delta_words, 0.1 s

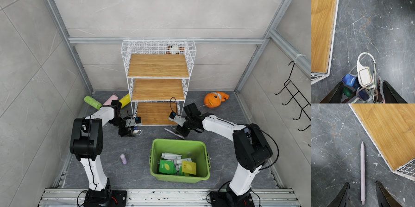R 131 816 483, -45 85 26, 52 1 85, 41. L -143 829 480, 51 86 3, 8 -2 -100, 59. Camera 883, 0 76 65, 100 0 0

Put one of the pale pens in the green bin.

R close 1 L right 2 up 1 tipright 1 close 41
